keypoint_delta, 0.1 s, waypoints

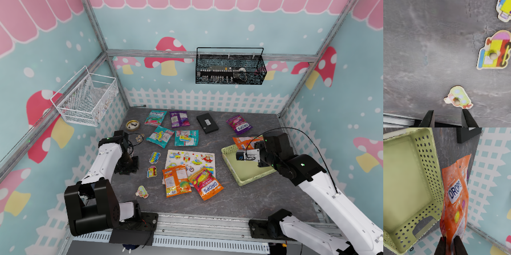R 294 588 373, -1 68 73, -13 -73 68, 9. L -282 732 323, 0 100 0, 98 0 20, 28. Camera 833, 1 77 64, 100 -1 0

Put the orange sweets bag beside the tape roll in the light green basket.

R538498511475507490471518482 L500499500497500499506501501
